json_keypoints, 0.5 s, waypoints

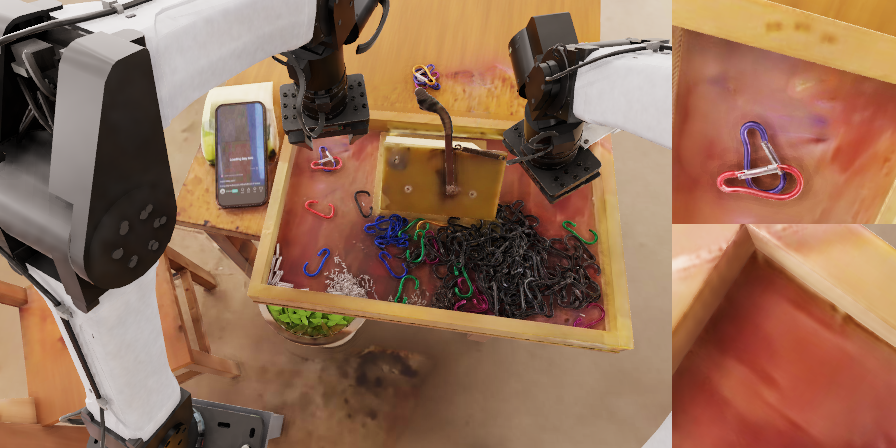R 402 -191 14, 20 -28 -94, -82 -57 -1, 61. L 393 108 63, 7 2 -100, 26 -97 0, 53. Camera 62 7 558, 38 14 -91, 16 -98 -8
{"right": {"points": [377.9, -157.6, 126.9, 435.3, -168.4, 14.6, 369.1, -214.4, 14.1]}, "left": {"points": [384.3, 106.1, 182.6, 402.3, 73.0, 63.0, 383.5, 143.5, 62.9]}}

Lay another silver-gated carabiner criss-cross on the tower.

{"right": {"points": [377.6, -157.7, 125.3, 432.3, -169.9, 12.5, 369.8, -213.2, 12.6]}, "left": {"points": [373.3, 104.2, 190.2, 400.3, 74.0, 71.6, 380.5, 143.6, 71.4]}}
